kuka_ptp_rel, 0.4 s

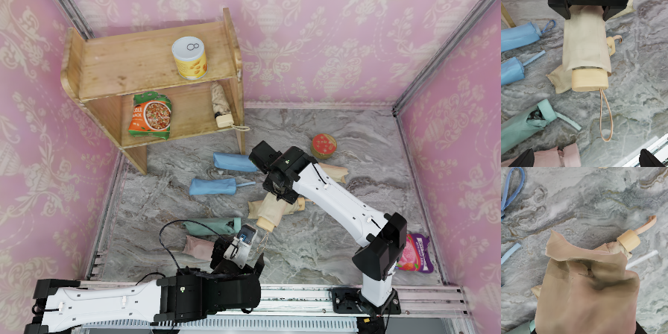R joints 45 117 111 -82 12 74, 304 -45 151, 16 -10 -98, -50 -86 0, 49. L joints -84 61 56 -52 -35 -45, 123 62 208, 62 -39 -68, -49 -87 5, 80. Camera 29 52 894, 43 0 -90, 1 -100 0

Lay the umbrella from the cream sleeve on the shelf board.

R: GRIP(26.1)
L: PTP_REL {A1 10.41, A2 5.89, A3 -5.16, A4 17.71, A5 6.86, A6 7.50}
L: GRIP(81.7)
